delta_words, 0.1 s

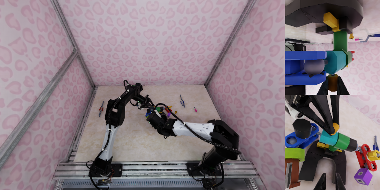R 105 750 440, 1 61 79, 87 -39 30, 15. L 73 749 529, 84 46 -29, 33 -1 94, 14. Camera 872, -1 75 66, 100 1 0

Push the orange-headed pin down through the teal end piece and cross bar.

R right 0 tipaway 0 close 1 L right 1 down 2 near 4 tipaway 1 cw 1 tipleft 1 close 14
